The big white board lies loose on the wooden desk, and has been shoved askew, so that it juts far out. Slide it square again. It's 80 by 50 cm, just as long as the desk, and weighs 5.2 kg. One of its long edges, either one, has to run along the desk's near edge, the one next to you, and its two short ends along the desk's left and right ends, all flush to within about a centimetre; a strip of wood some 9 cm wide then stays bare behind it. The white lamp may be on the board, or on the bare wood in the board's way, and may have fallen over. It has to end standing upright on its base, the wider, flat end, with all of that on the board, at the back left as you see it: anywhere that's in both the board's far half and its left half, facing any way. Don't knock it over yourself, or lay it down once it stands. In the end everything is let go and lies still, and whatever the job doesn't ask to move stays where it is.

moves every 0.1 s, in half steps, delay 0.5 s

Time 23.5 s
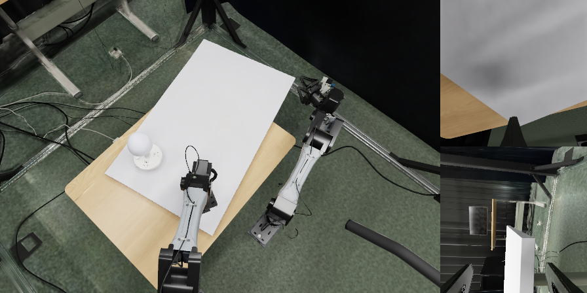C567 R591756439445509583512599498078 L484749289500599490594503534000

R471514515494500505500 L506524492
R471516515494500505500 L506524492
R472518514494500505500 L506522492
R472520514492502507500 L506522492
R472520514492502507500 L507524490
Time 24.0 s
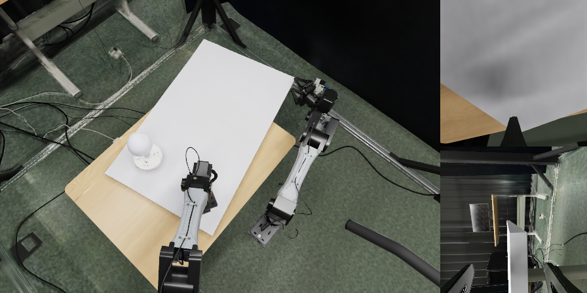C567 R585759440441508580508600495073 L484752289500600490594503535000

R476518512494502505500 L506522492
R481516508494502505500 L506520492
R485514506495502504500 L506516492
R489514504495502504500 L506516492
R488514503495502504500 L506514492
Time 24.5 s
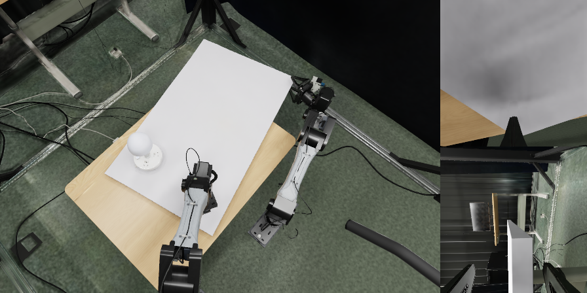C567 R582759442440508580507600496073 L484754289500599490594503535000

R488516503494500505500 L505512494
R488514503495500504500 L504508495
R490512500
R496504499
hold
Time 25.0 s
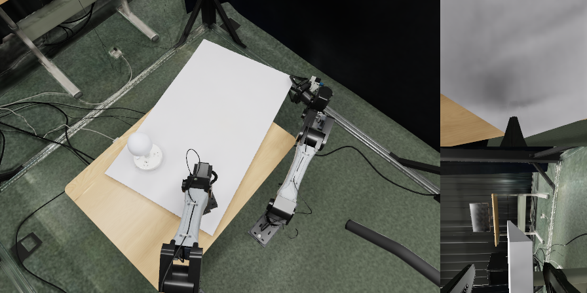C567 R581760443441508580507600495073 L484755288500599489594504535000

hold
hold
R495502504499500502472 L502506501
R488504506499500502472 L500512503
R488504506500500500460 L501518498
